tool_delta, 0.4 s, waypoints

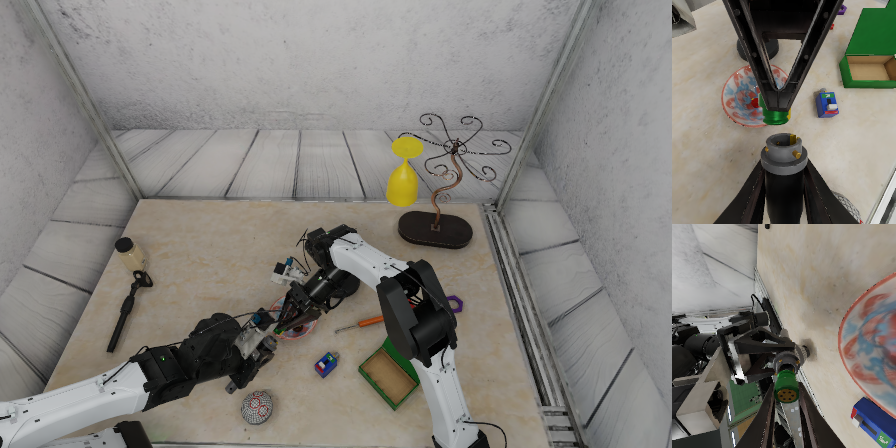R -116 760 382, -70 47 -54, 38 88 29, 23. L -160 795 339, 51 72 47, 68 1 -73, 31. Camera 895, 0 75 66, 100 1 0

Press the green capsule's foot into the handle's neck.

R498499501500500500493 L510497502503502501485
